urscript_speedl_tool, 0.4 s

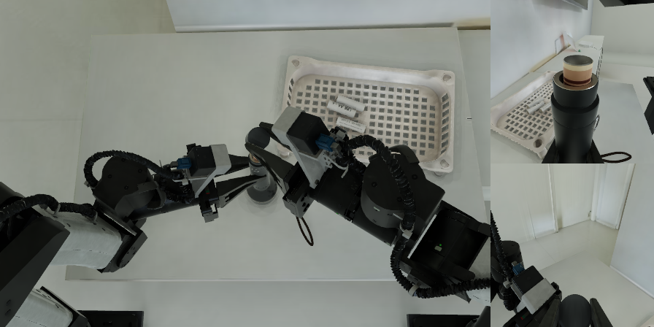R -8 597 228, -80 14 58, 58 -1 81, 26. L -19 722 230, 97 6 25, 25 2 -97, 21. Camera 853, -4 95 32, 100 5 0

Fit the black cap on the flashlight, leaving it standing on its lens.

speedl(in_tool([-0.007, -0.002, 0.000, 0.00, -0.01, 0.00]), a=5) # right
rq_move(202) # right
speedl(in_tool([0.000, 0.000, 0.000, 0.00, 0.00, 0.00]), a=5) # left
rq_move(255) # left
